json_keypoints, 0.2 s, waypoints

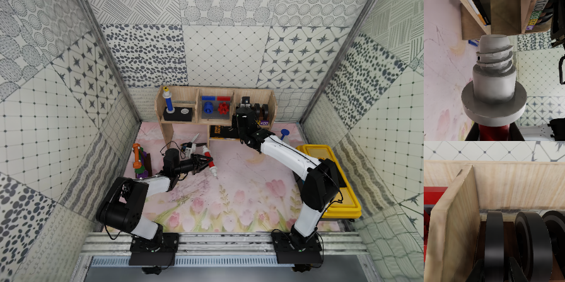R 502 -83 306, 95 -6 -31, -6 -100 2, 25. L 314 73 182, 34 -93 -14, -6 -17 98, 26. Camera -122 72 881, 62 -1 -78, 0 -100 1
{"right": {"points": [388.1, -75.5, 344.0, 503.1, -60.0, 306.1, 500.6, -105.0, 306.9]}, "left": {"points": [273.1, 184.4, 198.3, 312.4, 68.9, 203.9, 315.0, 76.6, 159.1]}}

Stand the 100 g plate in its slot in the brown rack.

{"right": {"points": [358.6, -76.8, 358.8, 475.1, -59.9, 324.4, 471.4, -110.7, 324.7]}, "left": {"points": [272.5, 185.2, 256.4, 339.9, 85.8, 247.9, 346.4, 93.7, 230.7]}}
